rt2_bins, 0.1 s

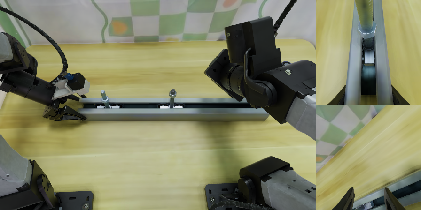R 267 -181 147, 74 0 -68, -44 -76 -48, 47. L 252 177 25, -3 -71 -71, -100 4 0, 55. Camera -87 -3 554, 54 -4 -84, -5 -100 2

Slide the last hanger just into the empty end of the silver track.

0 130 122 126 129 133 126 112 128 128 128 128 128 128 218
